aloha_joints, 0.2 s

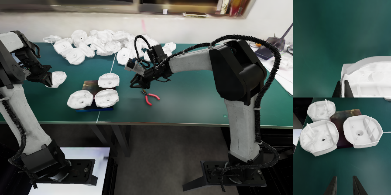R joints 34 124 87 -13 -41 -37, 374 79 87, 3 81 -58, 100 -5 -2, 25. L joints 28 132 113 -72 0 -58, 391 518 57, -1 -1 -100, 100 -8 -1, 5. Camera -86 3 563, 62 1 -79, 1 -100 0
[0.490, 2.301, 1.966, -1.256, 0.005, -1.005, 0.06, 0.601, 2.171, 1.515, -0.222, -0.714, -0.638, 0.26]

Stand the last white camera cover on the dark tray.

[0.424, 2.224, 1.967, -1.339, 0.012, -0.916, 0.00, 0.601, 2.171, 1.515, -0.222, -0.714, -0.638, 0.28]
